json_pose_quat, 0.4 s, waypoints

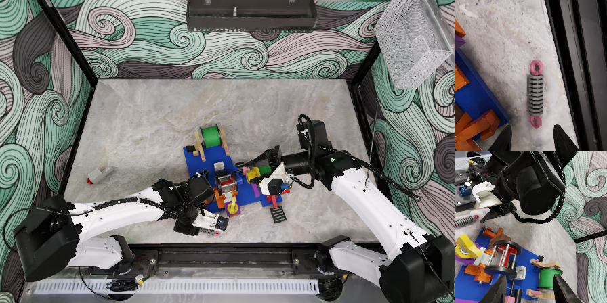R 202 -70 232, -2 92 -39, 63 32 71, 46. L 107 82 50, -6 -24 -97, -96 27 -1, 43. Camera -90 0 890, 48 -1 -88, 0 -100 1
{"right": {"position": [0.202, -0.070, 0.232], "rotation": [0.194, -0.274, -0.788, -0.517], "gripper": 0.046}, "left": {"position": [0.107, 0.082, 0.050], "rotation": [0.097, 0.598, -0.792, 0.080], "gripper": 0.043}}

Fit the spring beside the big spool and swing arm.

{"left": {"position": [0.102, 0.077, 0.018], "rotation": [0.096, 0.600, -0.790, 0.078]}}
